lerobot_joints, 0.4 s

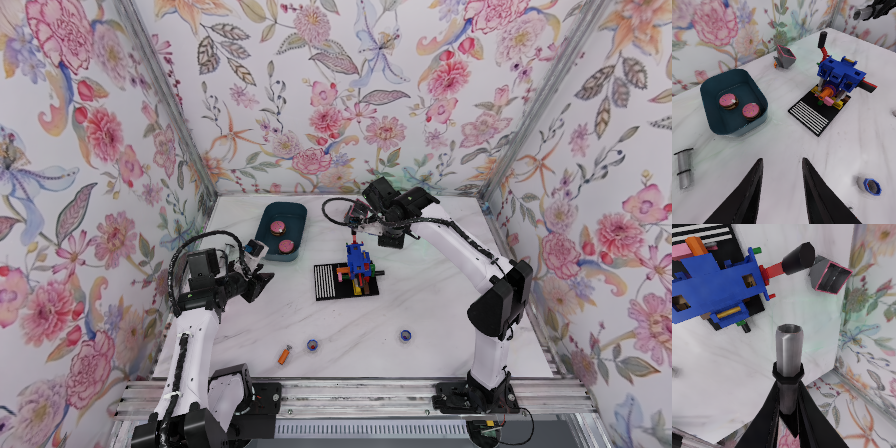R joints 37 112 114 -74 20 -45, 376 -92 223, 43 -10 -90, 88 -18 44, 17. L joints 14 55 40 -34 41 37, 271 258 189, 65 -51 -56, -62 -78 -2, 41. Camera -124 71 882, 63 -1 -77, 0 -100 1
{"right_j1.pos": 36.7, "right_j2.pos": 111.6, "right_j3.pos": 113.9, "right_j4.pos": -74.4, "right_j5.pos": 20.0, "right_j6.pos": -44.9, "right_grip.pos": 18, "left_j1.pos": 13.6, "left_j2.pos": 54.7, "left_j3.pos": 40.3, "left_j4.pos": -33.5, "left_j5.pos": 40.7, "left_j6.pos": 37.0, "left_grip.pos": 44}

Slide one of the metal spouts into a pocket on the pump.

{"right_j1.pos": 48.1, "right_j2.pos": 111.4, "right_j3.pos": 109.3, "right_j4.pos": -65.9, "right_j5.pos": 30.7, "right_j6.pos": -44.8, "right_grip.pos": 0, "left_j1.pos": 13.6, "left_j2.pos": 54.7, "left_j3.pos": 40.3, "left_j4.pos": -33.5, "left_j5.pos": 40.6, "left_j6.pos": 37.0, "left_grip.pos": 45}
